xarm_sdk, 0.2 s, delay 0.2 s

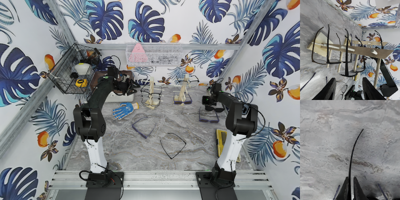R 521 -400 41, 46 -8 -89, -17 -98 0, 10. L 495 145 233, 31 -80 -51, 8 -51 86, 47. Camera -53 61 794, 62 0 -78, 0 -100 0
right.set_servo_cartesian([521.4, -400.4, 40.5, -179.7, -27.5, -10.2])
right.set_gripper_position(91)
left.set_servo_cartesian([494.6, 145.4, 233.2, 120.8, -5.1, 17.8])
left.set_gripper_position(431)

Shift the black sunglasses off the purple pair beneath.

right.set_servo_cartesian([522.6, -400.5, 72.0, -180.0, -28.8, -9.8])
right.set_gripper_position(0)
left.set_servo_cartesian([494.3, 145.3, 233.3, 120.9, -5.1, 17.9])
left.set_gripper_position(432)
